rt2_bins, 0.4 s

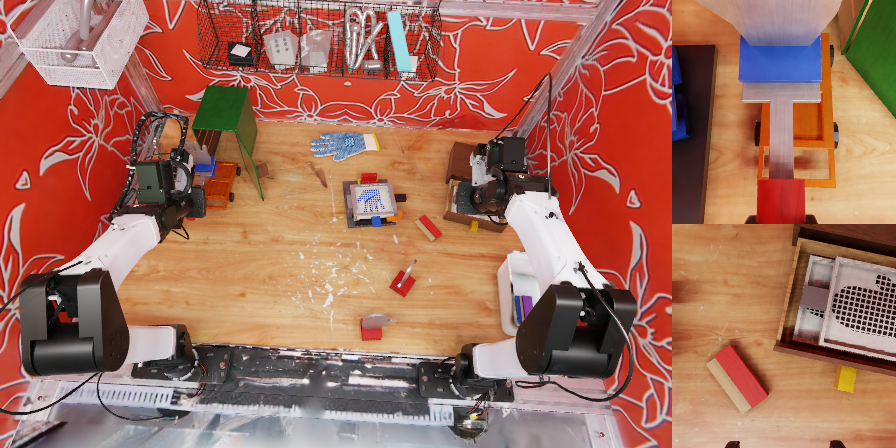R 366 -307 169, 50 0 -87, 1 -100 0, 40. L 365 337 123, 71 1 -71, 2 -100 0, 20. Camera -118 -13 857, 50 1 -86, 6 -100 2

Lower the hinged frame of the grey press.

0 128 128 128 128 128 128 144 92 145 123 129 127 132 255
